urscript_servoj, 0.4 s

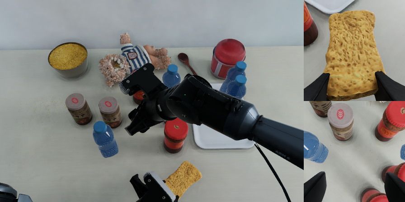R joints 53 97 -79 -6 42 11, 301 37 220, 44 34 -83, 68 -73 5, 65. L joints -86 101 -24 -46 -41 17, 136 -26 76, 53 -62 -58, -76 -65 0, 44. Camera 12 24 702, 55 0 -84, -1 -100 0
servoj([0.9199, 1.6924, -1.3817, -0.1098, 0.7364, 0.1857]) # right
rq_move(88) # right
servoj([-1.4935, 1.7619, -0.4159, -0.8108, -0.7083, 0.3044]) # left
rq_move(142) # left

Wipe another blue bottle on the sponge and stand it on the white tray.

servoj([1.1790, 1.8657, -1.5486, -0.3201, 0.7278, 0.6091]) # right
rq_move(86) # right
rq_move(255) # left
